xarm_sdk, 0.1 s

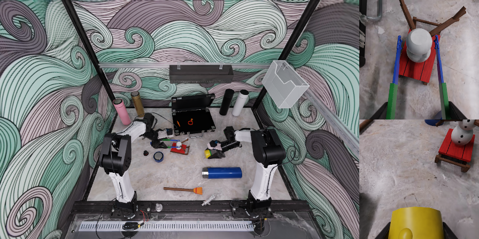R 297 -123 42, -15 82 -55, 98 19 2, 51. L 348 146 90, 3 -61 -79, -100 -4 0, 60. Camera -131 56 876, 65 0 -76, 0 -100 -1
right.set_servo_cartesian([297.2, -123.3, 41.7, 178.2, -56.9, 102.2])
right.set_gripper_position(442)
left.set_servo_cartesian([348.4, 146.4, 89.6, 180.0, -37.4, -87.6])
left.set_gripper_position(518)

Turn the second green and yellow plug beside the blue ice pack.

right.set_servo_cartesian([296.7, -116.6, 39.7, 179.9, -60.4, 100.4])
right.set_gripper_position(355)
left.set_gripper_position(502)
